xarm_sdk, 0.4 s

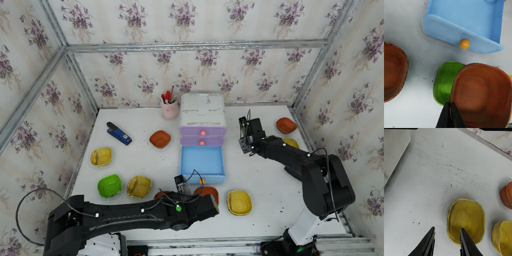R 435 -229 95, 65 -14 -75, 19 -92 34, 35. L 147 38 107, 51 -18 -84, 21 -92 33, 4. Camera -129 51 877, 64 -2 -77, -3 -100 0
right.set_servo_cartesian([434.8, -229.1, 95.1, 155.7, -35.0, 26.4])
right.set_gripper_position(318)
left.set_servo_cartesian([146.7, 37.8, 107.5, 158.7, -25.9, 22.3])
left.set_gripper_position(38)

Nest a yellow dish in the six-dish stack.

right.set_servo_cartesian([436.8, -237.3, 63.2, 155.3, -36.0, 27.3])
right.set_gripper_position(325)
left.set_servo_cartesian([146.7, 37.8, 107.6, 158.7, -25.9, 22.3])
left.set_gripper_position(0)
